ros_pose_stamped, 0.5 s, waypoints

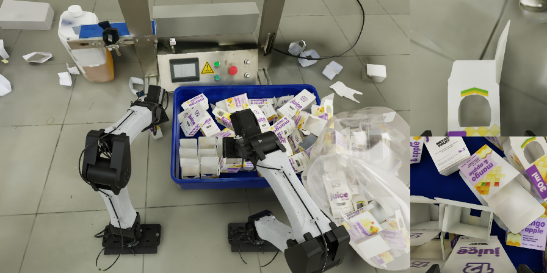R 256 -141 188, 43 9 -90, 4 -100 -8, 64. L 444 184 78, 44 22 -87, 46 -89 1, 72. Camera -87 -17 875, 49 -3 -87, -2 -100 2
right_pose: {position: {x: 0.2561, y: -0.1409, z: 0.1885}, orientation: {x: -0.974, y: -0.008, z: -0.222, w: 0.045}}
right_gripper: {position: 0.0637}
left_pose: {position: {x: 0.4437, y: 0.1836, z: 0.0784}, orientation: {x: -0.940, y: -0.231, z: -0.245, w: 0.056}}
left_gripper: {position: 0.0723}

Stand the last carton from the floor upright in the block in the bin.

right_pose: {position: {x: 0.2681, y: -0.1333, z: 0.1687}, orientation: {x: -0.974, y: -0.007, z: -0.224, w: 0.045}}
right_gripper: {position: 0.0612}
left_pose: {position: {x: 0.4568, y: 0.1914, z: 0.0557}, orientation: {x: -0.940, y: -0.229, z: -0.247, w: 0.048}}
left_gripper: {position: 0.0720}
